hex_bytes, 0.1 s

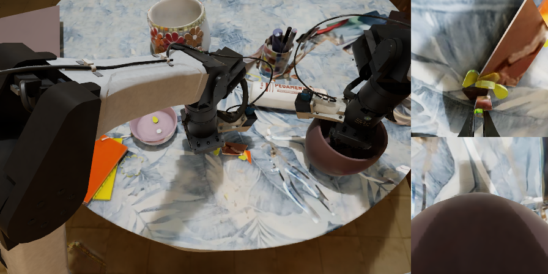R 273 495 250, 0 100 -1, 44 1 90, 31. L -13 537 260, 0 100 1, 30 1 -95, 11. Camera 556, -1 89 46, 100 1 0

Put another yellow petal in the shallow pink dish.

800800800800800800A92800800800800800800FFF
